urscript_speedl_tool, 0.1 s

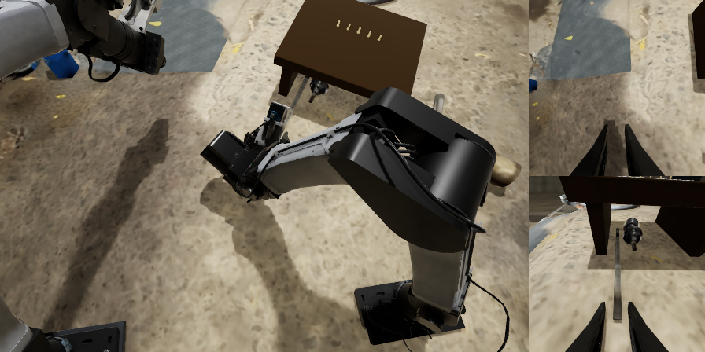R 72 532 339, 38 38 84, 92 -2 -40, 32. L -190 427 437, 16 82 55, 96 0 -28, 23. Camera 745, 7 92 40, 100 -7 0

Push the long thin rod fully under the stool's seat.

speedl(in_tool([-0.005, 0.000, 0.001, -0.01, 0.01, -0.03]), a=5) # right
rq_move(169) # right
speedl(in_tool([0.000, 0.000, 0.000, 0.00, 0.00, 0.00]), a=5) # left
rq_move(190) # left
